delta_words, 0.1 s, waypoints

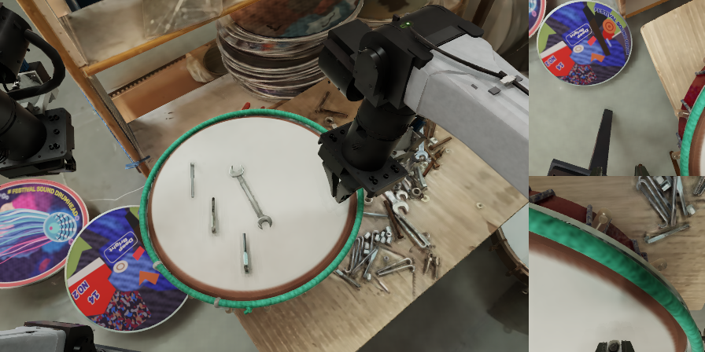R 71 468 267, -23 97 -9, 55 6 -84, 10. L -316 404 294, -5 97 23, 98 1 18, 20. Camera 655, -7 84 54, 100 8 0

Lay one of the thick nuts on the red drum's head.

R left 20 up 4 away 5 tipaway 3 cw 2 close 10 L right 0 tipaway 0 close 1
